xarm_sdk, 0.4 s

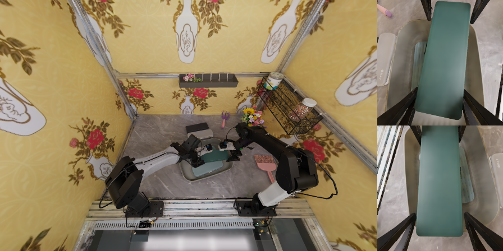R 280 -172 116, -9 54 -84, 99 15 -1, 89. L 256 -14 116, 20 -54 -81, -96 -28 -5, 72. Camera -59 61 800, 65 0 -76, 0 -100 -1
right.set_servo_cartesian([279.9, -172.3, 115.7, -179.0, -33.1, 97.8])
right.set_gripper_position(841)
left.set_servo_cartesian([255.8, -14.2, 116.1, -176.7, -35.3, -75.5])
left.set_gripper_position(679)

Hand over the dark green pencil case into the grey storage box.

right.set_servo_cartesian([278.9, -166.3, 113.2, -179.0, -34.7, 97.2])
right.set_gripper_position(846)
left.set_servo_cartesian([256.0, -14.1, 116.1, -176.6, -35.3, -75.5])
left.set_gripper_position(300)
